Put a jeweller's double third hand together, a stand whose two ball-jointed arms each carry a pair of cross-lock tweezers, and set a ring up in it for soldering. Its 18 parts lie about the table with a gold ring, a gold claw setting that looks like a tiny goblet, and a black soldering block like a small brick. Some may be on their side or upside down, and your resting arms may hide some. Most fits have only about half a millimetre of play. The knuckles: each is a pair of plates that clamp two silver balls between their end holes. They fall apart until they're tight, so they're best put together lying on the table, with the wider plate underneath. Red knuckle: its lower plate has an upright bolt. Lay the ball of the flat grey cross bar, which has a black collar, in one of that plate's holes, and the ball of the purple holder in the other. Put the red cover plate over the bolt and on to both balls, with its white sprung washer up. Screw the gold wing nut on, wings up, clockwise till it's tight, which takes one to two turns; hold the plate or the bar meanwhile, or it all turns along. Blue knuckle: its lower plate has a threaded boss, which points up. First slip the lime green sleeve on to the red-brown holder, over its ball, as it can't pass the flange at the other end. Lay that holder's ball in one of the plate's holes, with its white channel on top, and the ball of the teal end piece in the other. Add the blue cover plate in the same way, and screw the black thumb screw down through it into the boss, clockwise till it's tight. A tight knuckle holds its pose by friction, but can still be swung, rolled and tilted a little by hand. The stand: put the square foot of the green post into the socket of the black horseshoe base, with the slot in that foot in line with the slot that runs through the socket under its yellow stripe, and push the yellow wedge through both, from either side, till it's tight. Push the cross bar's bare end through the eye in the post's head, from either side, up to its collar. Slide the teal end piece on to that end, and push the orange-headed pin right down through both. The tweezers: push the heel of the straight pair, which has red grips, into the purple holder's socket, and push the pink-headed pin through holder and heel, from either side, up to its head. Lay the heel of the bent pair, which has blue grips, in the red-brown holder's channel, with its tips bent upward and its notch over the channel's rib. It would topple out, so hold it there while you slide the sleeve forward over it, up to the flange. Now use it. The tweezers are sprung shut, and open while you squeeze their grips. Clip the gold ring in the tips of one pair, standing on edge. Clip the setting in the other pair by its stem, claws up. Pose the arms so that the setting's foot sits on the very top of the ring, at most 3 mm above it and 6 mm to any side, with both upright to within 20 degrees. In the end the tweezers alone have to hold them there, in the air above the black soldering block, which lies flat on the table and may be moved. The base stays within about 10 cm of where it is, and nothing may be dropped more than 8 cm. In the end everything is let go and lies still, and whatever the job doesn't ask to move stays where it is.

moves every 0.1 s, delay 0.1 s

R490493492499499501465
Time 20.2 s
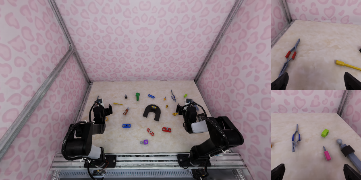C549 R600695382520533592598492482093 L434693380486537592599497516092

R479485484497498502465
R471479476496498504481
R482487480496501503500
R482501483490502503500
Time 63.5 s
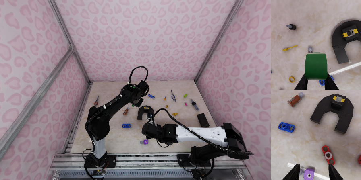C549 R520686327473580553594511532046 L496674374492592539583528451028

R493492464473483498500 L474495504492527515500
R491497464473482498500 L475495505492527514500
R488503464473482498500 L477495507492527513500
R491507472480486498500 L479496508491527512500
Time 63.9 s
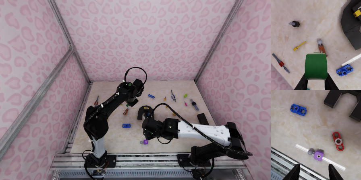C549 R517683320467590529589520540046 L486674375486593534564535432028

R495505479487490499500 L480499510490528511500
R497500487493494500500 L481503511489528511500
R497497492496496501500 L481509512488528511500
R498497495497497501500 L482515513486528511500
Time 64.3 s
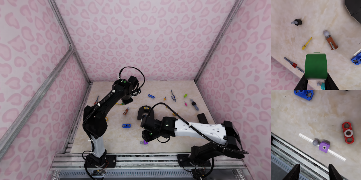C549 R516685315467593515587524544046 L478672377483594531543535417028

R497497496498497501500 L483519514485528510500
R498496497 L483521516485528509500
R498497499 L483523517484527508500
R499498500 L483528520484527508500
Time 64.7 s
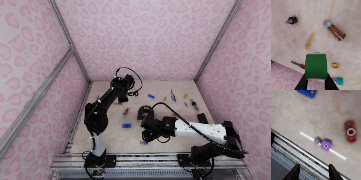C549 R516685314466593512585525546046 L471676381479595524519528406028

L484533522483527507500
L485540522483525506500
L488542522484523504500
L490541520486520502500
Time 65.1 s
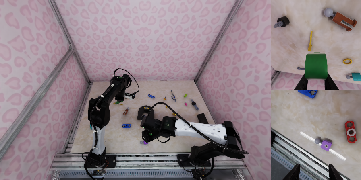C549 R515685314466593512585525546046 L465685388476596515497515401028

L496528515490515500500
L500525513493511499500
L502523512494508499500
L502525512494506499500
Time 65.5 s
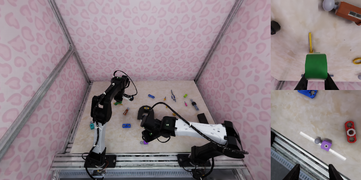C549 R515685314466593512585525546046 L462693392475596511485507401028

L501527511494505499500
L500525508494504499500
L500521507495503499500
L500522506495503499500
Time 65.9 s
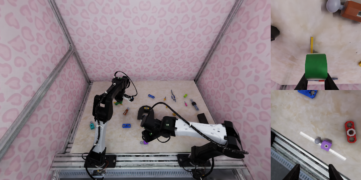C549 R515685314466593512585525546046 L462696395475596509481505402028

L500524506494503499500
L499527505494502499500
L499529505493502499500
L499528503493502499500
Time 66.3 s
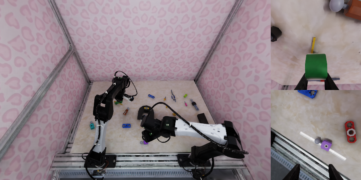C549 R515685314466593512585525546046 L463697396475596510480505402028

L499528503493502499500
L498526501493501499500
L498525500493501499500
L498525500493501499500
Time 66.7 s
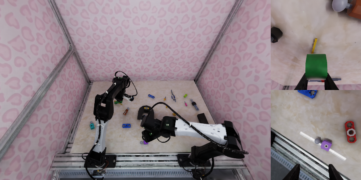C549 R515685314466593512585525546046 L463698397474596510479505402028

L498525499493501499500
L498523498494501499500
L499518497495500499500
L500508496497500499500
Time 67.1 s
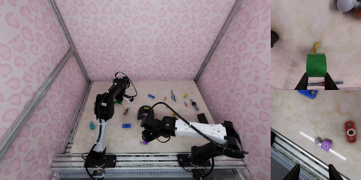C549 R515685314466593512585525546046 L462703398474596507479502402028

L502500496
L503498496
L502497496
L502497496
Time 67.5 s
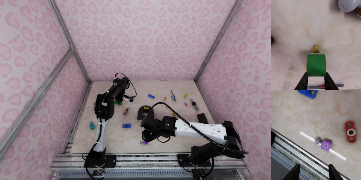C549 R515685314466593512585525546046 L462705398474597506479500402028

L502497496
L502496497
L502496498
L502495498
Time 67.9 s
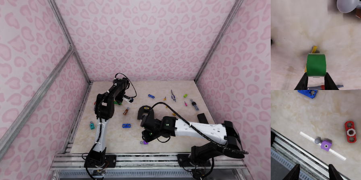C549 R515685314466593512585525546046 L462705397475597505479499402028

L501495498
L501496498
L499492496500498500500
L498489493500497500500
L495490488500493500500
L493491485502489501500
L492491484503486501500
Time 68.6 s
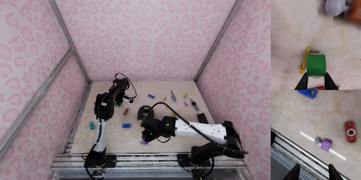C549 R515685314466593512585525546046 L461705394476597500481496402028

L491491486504485502500
L493491495506489501500
L492491498506489502500
L492492499507489502500
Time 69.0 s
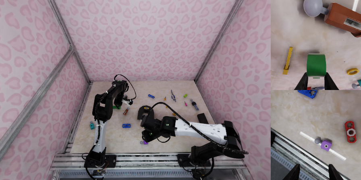C549 R515685314466593512585525546046 L460705386476597495492493401028

L491492501507490502500
L492495503507492502500
L493497508507494502500
L494498510508495502500
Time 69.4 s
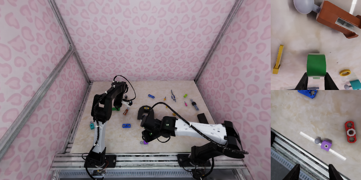C549 R515685314466593512585525546046 L459705383476597493499492400028

L494501510507496502500
L494503510506497502500
L494504510505497502500
L494503510505498502500
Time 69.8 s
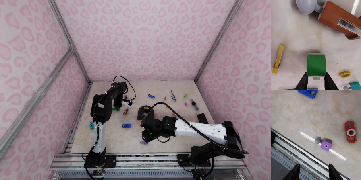C549 R515685314466593512585525546046 L459706383476597494501494400028

L494502510505498502500
L494502510505498502500
L494500510505498502500
L494500510505498502500
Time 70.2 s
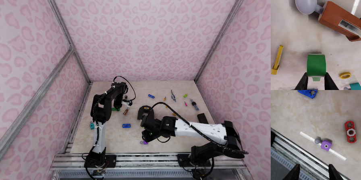C549 R515685314466593512585525546046 L459707383476597494501495400028

L494500510505498502500
L496499509504499502500
L497499507503499502500
L498499505
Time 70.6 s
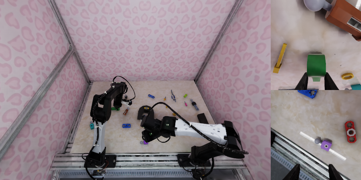C549 R515685314466593512585525546046 L458707385476597497503497400028

hold
hold
hold
L501500499499501500516
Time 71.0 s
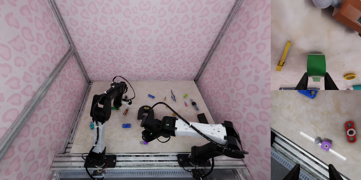C549 R515685314466593512585525546046 L458707386475597499504499400028

L501500499499501500516
L505491498499501500510
L508483498
L510477499
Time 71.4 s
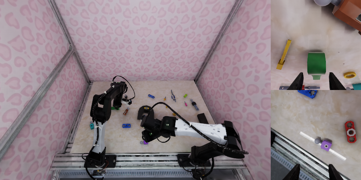C549 R515685314466593512585525546046 L458705386474597499504500400043

L510476497
L508485494
L506494492497501500500
L503501492496501500500
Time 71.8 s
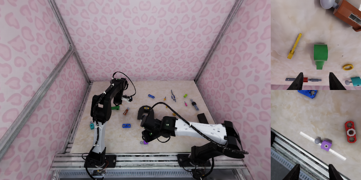C549 R515685314466593512585525546046 L459698387475597500504501400043

L503502494
L504502496
L504502497
L504502498
